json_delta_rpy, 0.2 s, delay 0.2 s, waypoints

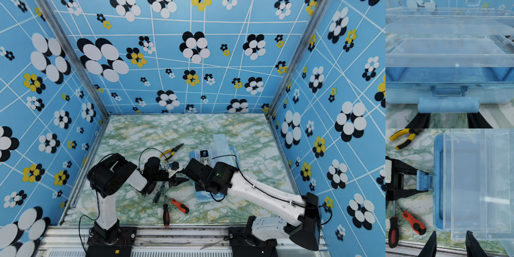R 183 -99 196, 45 6 -89, 14 -99 0, 35. L 262 -12 63, 13 -96 -24, -99 -14 1, 45. Camera -114 -53 901, 63 1 -77, 1 -100 -1

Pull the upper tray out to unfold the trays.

{"right": {"position": {"x": 1.2, "y": 0.5, "z": -0.9}, "rotation": {"roll": -0.4, "pitch": -0.5, "yaw": -0.2}, "grip": 0.39}, "left": {"position": {"x": -0.4, "y": -0.1, "z": 0.6}, "rotation": {"roll": 0.1, "pitch": 0.0, "yaw": -0.3}, "grip": 0.36}}
